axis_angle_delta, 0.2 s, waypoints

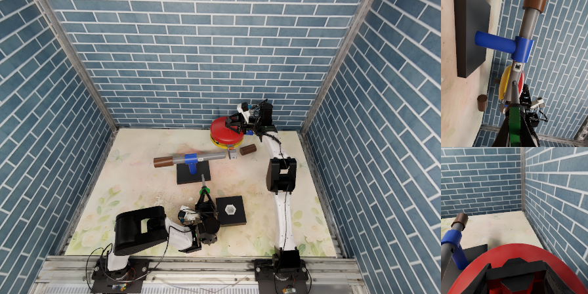R 600 -112 213, 14 99 -6, 99 -15 -3, 54. L 260 -6 129, 99 14 -2, -2 25 97, 9. Camera -108 -59 899, 63 -1 -78, 0 -100 2

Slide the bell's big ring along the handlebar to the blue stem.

right position: -0.1 0.0 0.7; rotation: 0.22 -0.98 -0.03 0.6; gripper: 4.3
left position: 0.0 0.0 0.0; gripper: 0.0
